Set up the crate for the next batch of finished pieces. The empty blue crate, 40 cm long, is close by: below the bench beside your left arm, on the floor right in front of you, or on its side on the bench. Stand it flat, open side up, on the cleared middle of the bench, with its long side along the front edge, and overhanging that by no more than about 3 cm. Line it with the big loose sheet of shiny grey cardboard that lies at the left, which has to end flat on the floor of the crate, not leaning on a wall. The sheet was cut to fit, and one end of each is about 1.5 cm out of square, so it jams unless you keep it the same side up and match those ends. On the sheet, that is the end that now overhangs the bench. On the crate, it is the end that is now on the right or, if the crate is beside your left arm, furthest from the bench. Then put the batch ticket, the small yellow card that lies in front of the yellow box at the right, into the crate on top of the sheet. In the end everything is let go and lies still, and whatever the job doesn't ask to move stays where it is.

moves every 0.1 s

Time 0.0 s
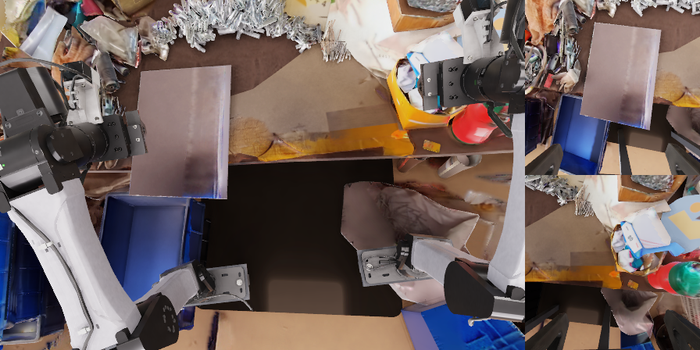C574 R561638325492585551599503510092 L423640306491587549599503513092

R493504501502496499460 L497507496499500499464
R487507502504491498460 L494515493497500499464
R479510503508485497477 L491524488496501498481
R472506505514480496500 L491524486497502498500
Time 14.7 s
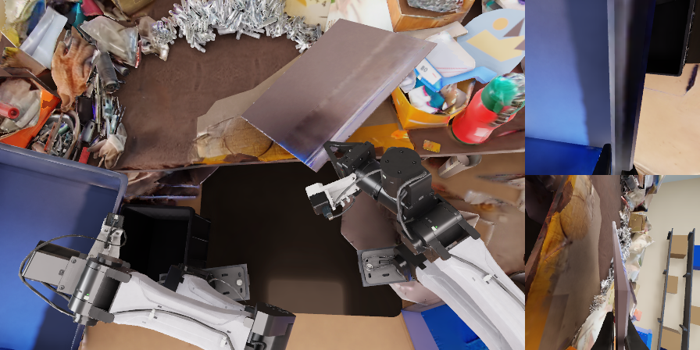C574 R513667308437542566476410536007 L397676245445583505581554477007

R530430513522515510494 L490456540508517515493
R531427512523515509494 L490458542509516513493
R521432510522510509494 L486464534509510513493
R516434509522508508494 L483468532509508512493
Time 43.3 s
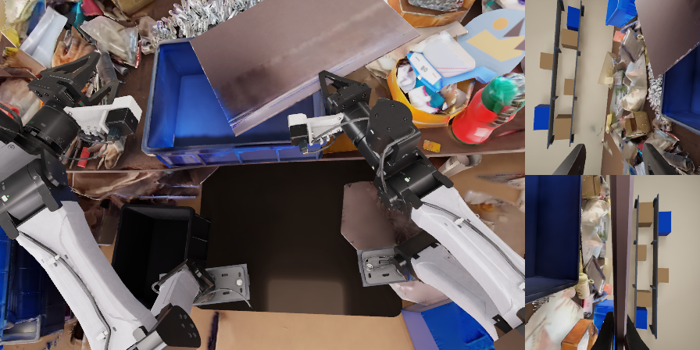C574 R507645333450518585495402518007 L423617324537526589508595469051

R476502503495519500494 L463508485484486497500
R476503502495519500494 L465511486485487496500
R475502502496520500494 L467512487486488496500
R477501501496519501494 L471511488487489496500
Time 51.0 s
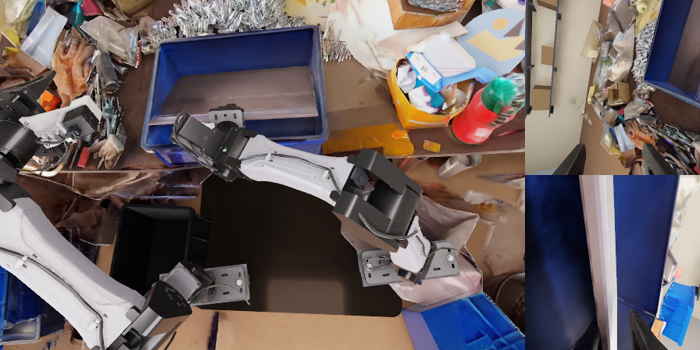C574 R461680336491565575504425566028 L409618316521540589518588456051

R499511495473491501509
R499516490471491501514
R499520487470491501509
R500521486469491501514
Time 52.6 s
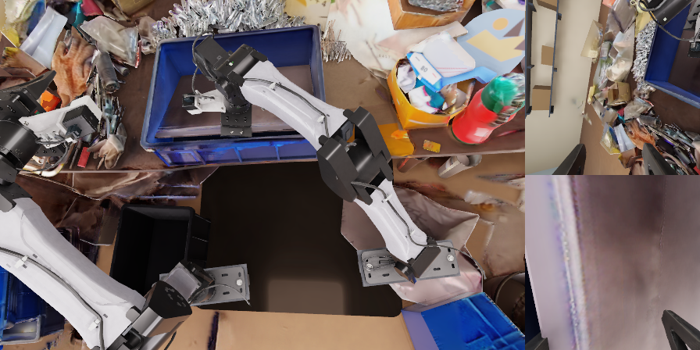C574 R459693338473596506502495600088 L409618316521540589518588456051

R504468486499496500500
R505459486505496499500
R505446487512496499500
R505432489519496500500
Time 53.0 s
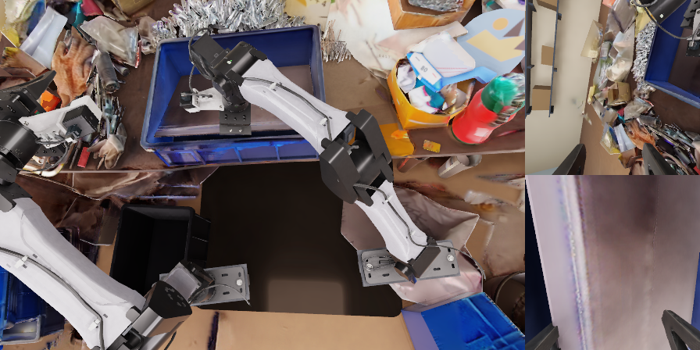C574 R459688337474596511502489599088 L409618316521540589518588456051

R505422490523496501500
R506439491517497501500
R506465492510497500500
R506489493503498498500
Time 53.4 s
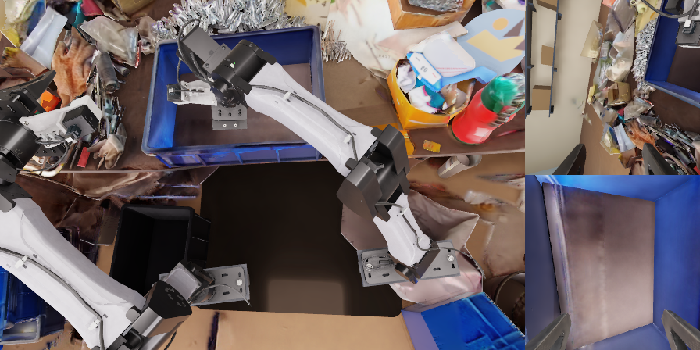C574 R459671337471591528502471596088 L409618316521540589518588456051

R506498492499497497500
R504495491499497498500
R503494490499496499500
R503494490499496499500
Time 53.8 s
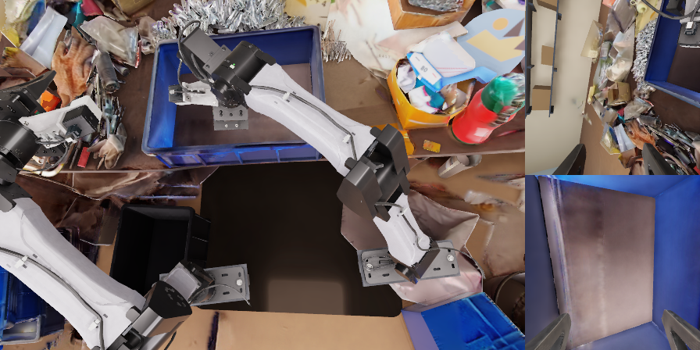C574 R460672337472592529501470595088 L409618316521540589518588456051

R503494490499497499500
R503494491
R503495493
R502497496
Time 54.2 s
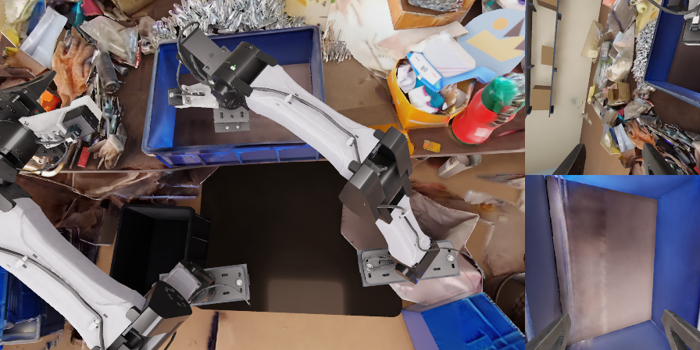C574 R460670336472592528499470595088 L409618316521540589518588456051

R502501499
R500502500
R500502500
hold
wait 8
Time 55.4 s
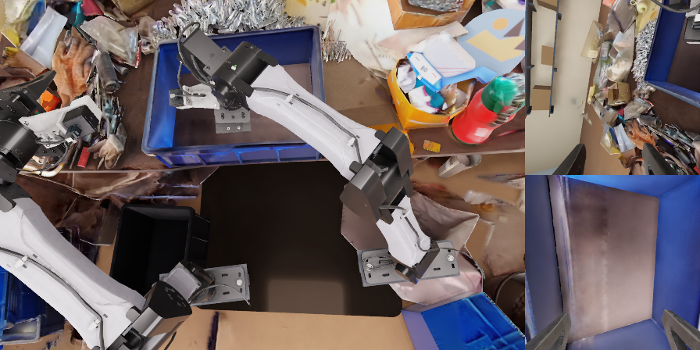C574 R461670335473592528499471596088 L409618316521540589518588456051

R505499500499505501472
R512498500498509502472
R520495500498516504485
R526488500499521506500
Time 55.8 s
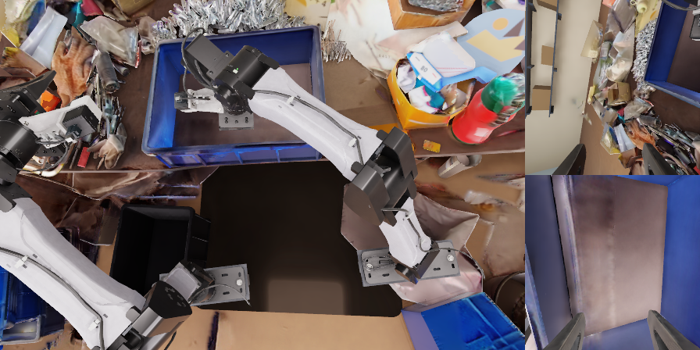C574 R464672333476594525504475597061 L409618316521540589518588456051

R530482503501526508500
R533481507502529509500
R534484507502531508500
R534488507502532508500
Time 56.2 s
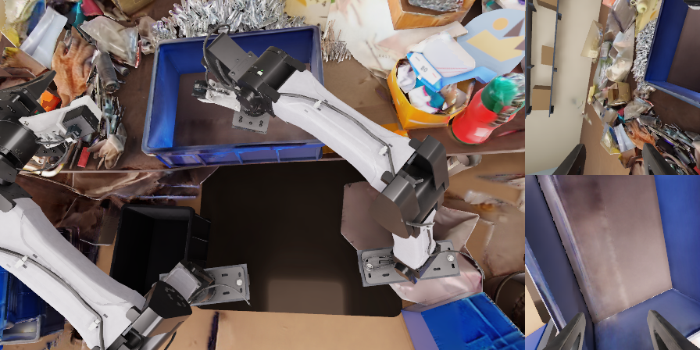C574 R475669331477593529528478593061 L409618316521540589518588456051

R534490506503532508500
R535491505503532508500
R536490506504532508500
R536490506505532508500
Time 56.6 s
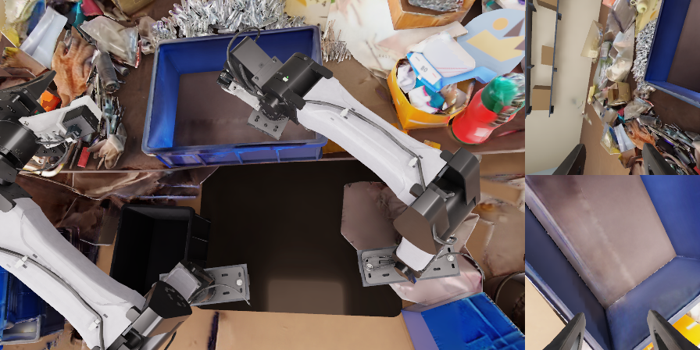C574 R486668329482593533553481583061 L409618316521540589518588456051

R537492505505532508500
R537493503505532508500
R538495503506532508500
R539496502506532508500
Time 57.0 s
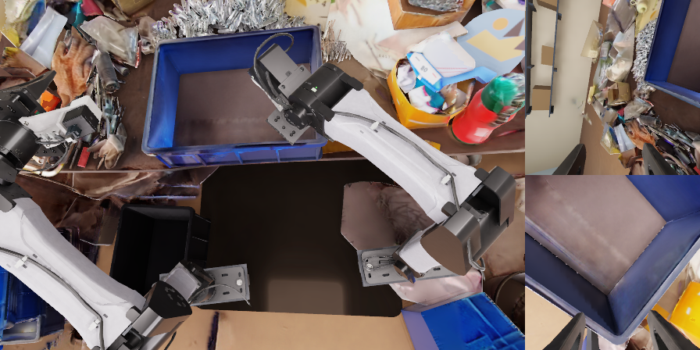C574 R498668326486591538574484565061 L409618316521540589518588456051

R540497501507532507500
R541498501507532507500
R543501501508531508500
R545502501508531508500
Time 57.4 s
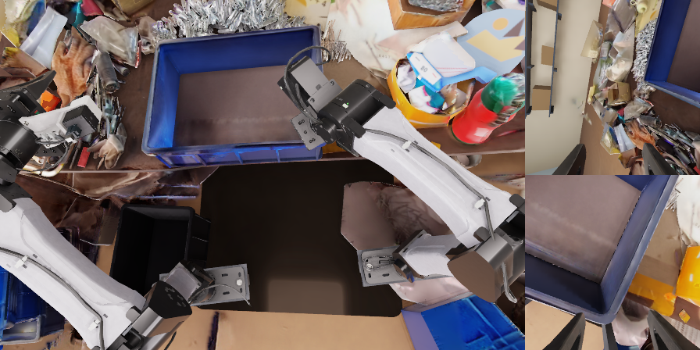C574 R512670323492590543590487542061 L409618316521540589518588456051

R534500505508524506500
R532500506508522506500
R534504506508521506500
R539507503508520505500
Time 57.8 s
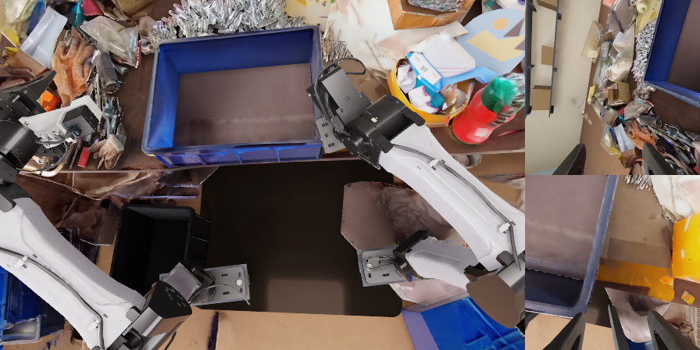C574 R523673321497589546597492523061 L409618316521540589518588456051

R541506504509519505500
R539506506510517505500
R541509506510517505500
R528505508508512504500
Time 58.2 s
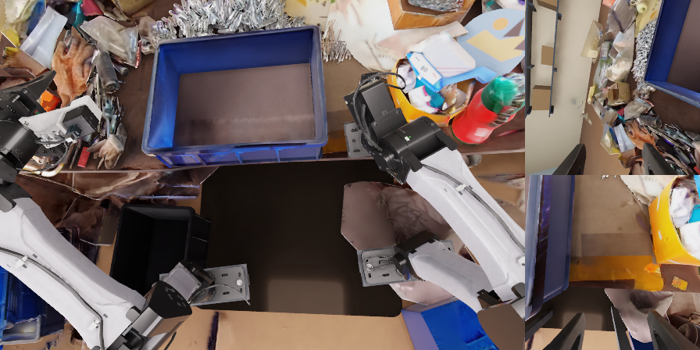C574 R537677319502586550600495506061 L409618316521540589518588456051

R527506508509510505500
R527508509509509505500
R536514506509509505500
R524507508508505503500
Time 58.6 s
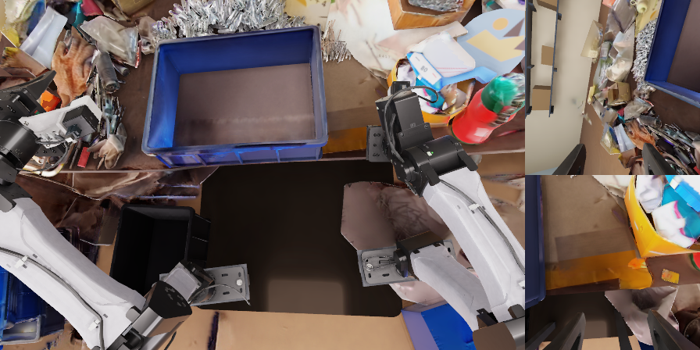C574 R548683317505584554600499493061 L409618316521540589518588456051

R522507511510503502500
R523510512511503502500
R532516510512505502500
R524508511510503501500
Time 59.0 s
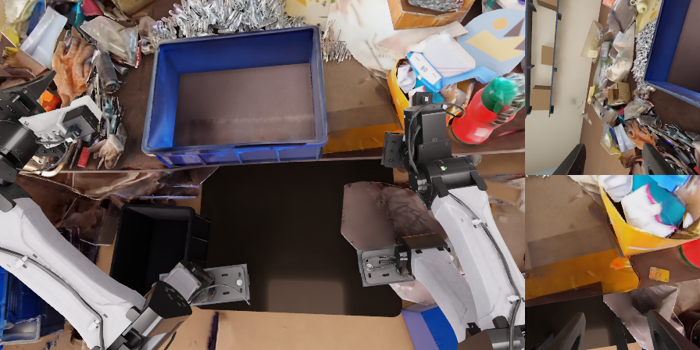C574 R558690316507582557599501485061 L409618316521540589518588456051

R522507515512502500500
R524509518513502499500
R531517515513504499500
R523508515512502498500
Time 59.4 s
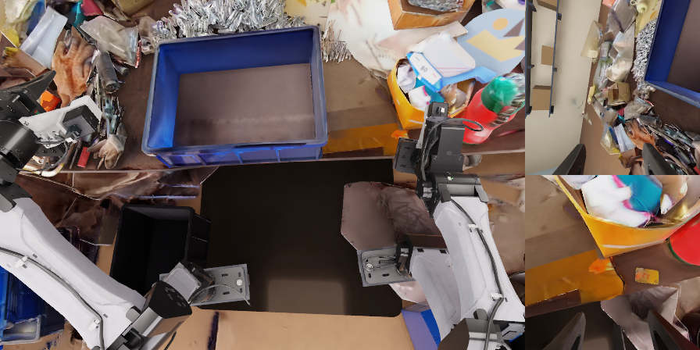C574 R566698316510579560598503479061 L409618316521540589518588456051

R520503518513500498500
R520501520514500497500
R522506517513502497500
R520507515511502497500
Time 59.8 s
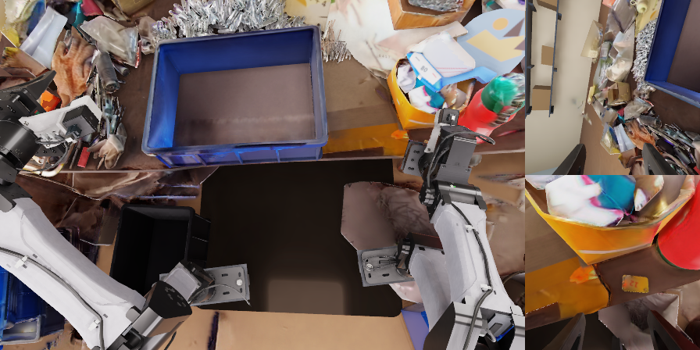C574 R571702317513575565597504476061 L409618316521540589518588456051

R514501516510500497500
R513497516509500497500
R512496515509500497500
R512499512508501497500
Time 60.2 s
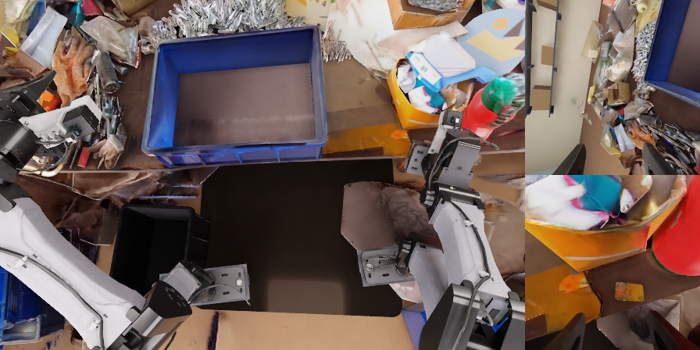C574 R574705318515571569597504475061 L409618316521540589518588456051

R511501510506501497500
R511500510506501497500
R512498510506501498500
R512499509506501498500
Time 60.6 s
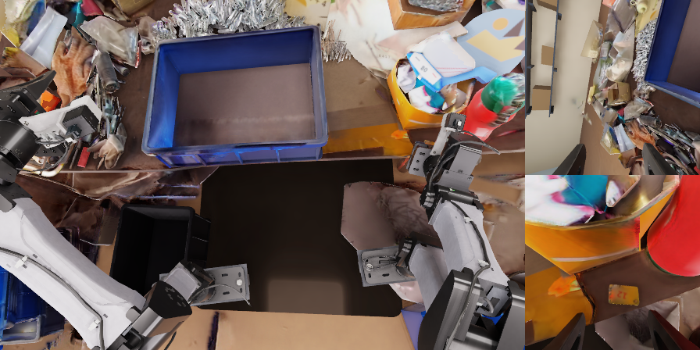C574 R577707319516570570596504473061 L409618316521540589518588456051

R509498509506500498500
R506496509505499498500
R504494509505499498500
R505494508504499498500
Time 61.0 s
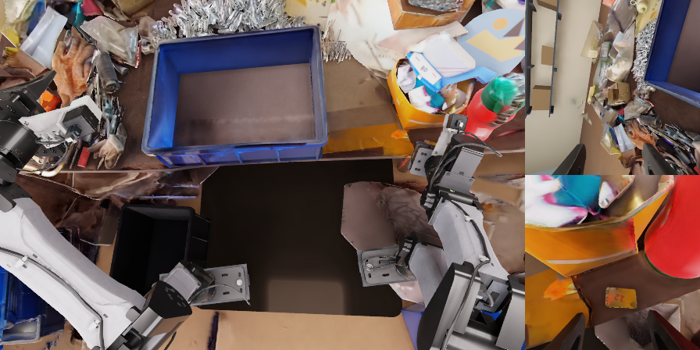C574 R578707319516568571596505473061 L409618316521540589518588456051

R504495507503500498500
R504496506503500498500
R504496505
R503497504
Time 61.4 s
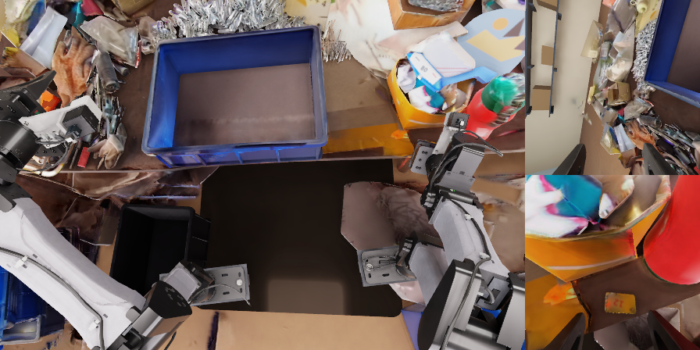C574 R578706321517567573596504474061 L409618316521540589518588456051

R502498502
hold
hold
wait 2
R501505502500501501500
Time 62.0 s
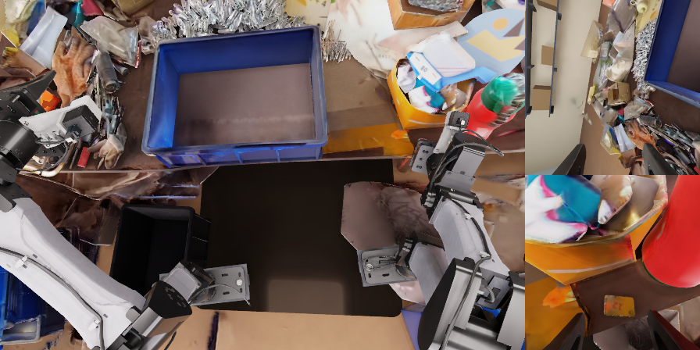C574 R579706321518566573596504474061 L409618316521540589518588456051

R502509504500502501500
R504513506500503501500
R505513507501505501500
R506512507502505501500
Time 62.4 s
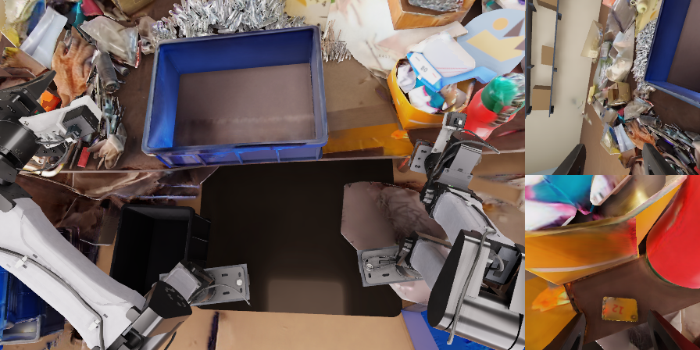C574 R579711322517568571596504473061 L409618316521540589518588456051

R506510507503505500500
R505505505504505500500
R504503504504504500500
R504502503504504499500
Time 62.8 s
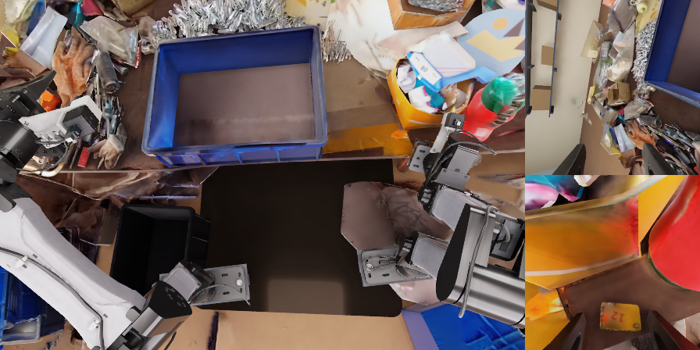C574 R580714323517567572596505472061 L409618316521540589518588456051

R504503502502504500500
R503506500501504500500
R503506500501504500500
R503507499501504500500
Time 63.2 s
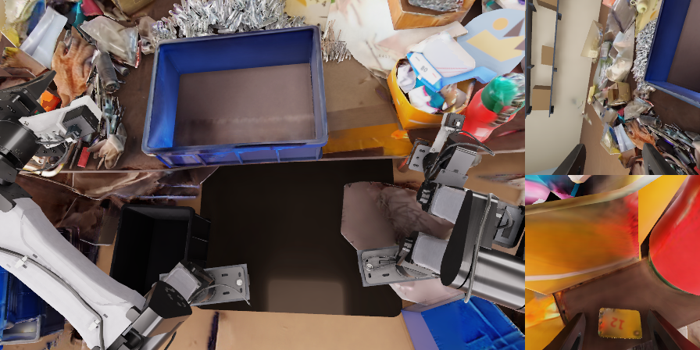C574 R580715325518565573596505472061 L409618316521540589518588456051

R502508497500504501500
R501509495498503501500
R500509494497503501495
R499509493497503502495
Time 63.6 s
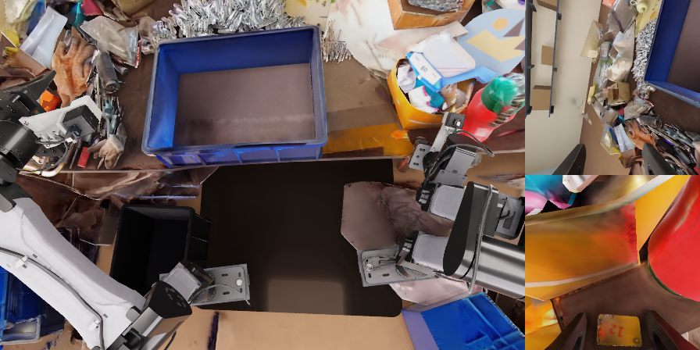C574 R581715326519564575596505471057 L409618316521540589518588456051

R499510493497503502494
R499509493497503502494
R498509492496503502494
R498509492496502503494
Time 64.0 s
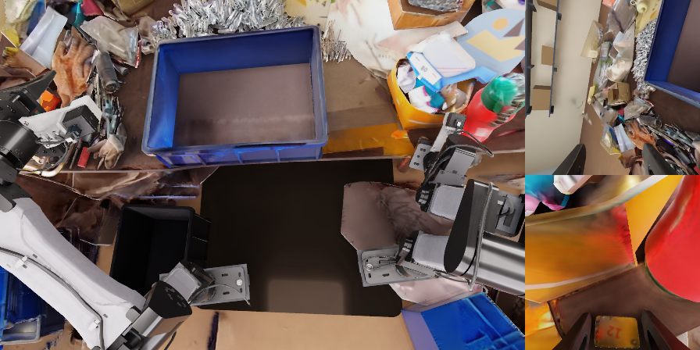C574 R581715326521563575595504470049 L409618316521540589518588456051

R497509492496502503494
R496509493496501502494
R496509493496500502494
R495509493496500502494
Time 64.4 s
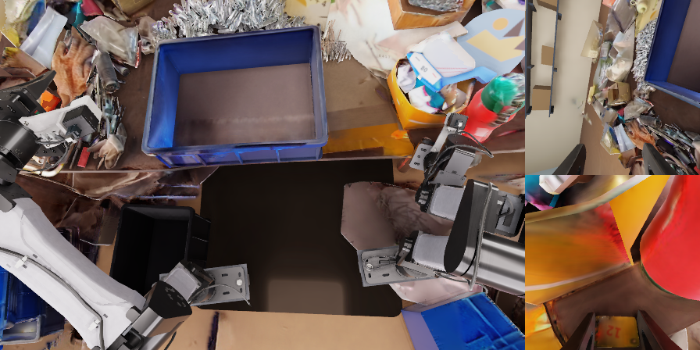C574 R582715325523563574594504467040 L409618316521540589518588456051

R495508494496499502494
R495508494496499502494
R495508494496498502494
R495508495496498502495
